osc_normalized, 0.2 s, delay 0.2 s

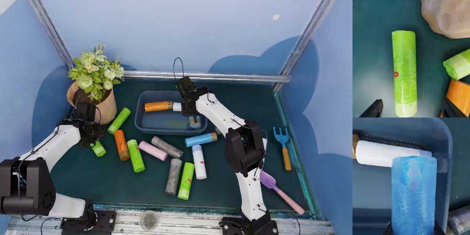R 456 -90 121, 43 -8 -90, 7 -99 12, 38. L 311 352 93, 33 25 -91, 66 -75 3, 71. Camera -96 -42 870, 56 4 -82, 5 -100 -1

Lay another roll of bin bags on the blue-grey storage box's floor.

[0.000, 0.000, 0.000, 0.000, 0.000, 0.000, 0.41, 0.004, -0.001, 0.009, -0.003, -0.001, -0.002, -0.53]
